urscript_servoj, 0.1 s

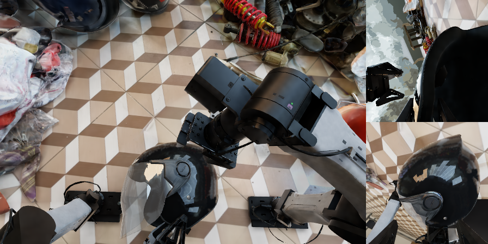R joints 54 95 111 -92 -21 76, 135 -17 289, -16 41 -90, -36 -87 -33, 79. L joints -127 98 68 -88 -78 -13, -15 14 213, 84 -51 -18, 0 34 -94, 33. Camera 54 4 725, 32 2 -95, 3 -100 -1
servoj([0.9492, 1.6509, 1.9434, -1.6058, -0.3724, 1.3339]) # right
rq_move(41) # right
servoj([-2.2129, 1.7182, 1.1793, -1.5413, -1.3621, -0.2218]) # left
rq_move(167) # left

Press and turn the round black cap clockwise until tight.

servoj([0.9468, 1.6450, 1.9522, -1.6095, -0.3641, 1.3308]) # right
rq_move(39) # right
servoj([-2.2103, 1.7138, 1.1798, -1.5286, -1.3793, -0.2036]) # left
rq_move(165) # left
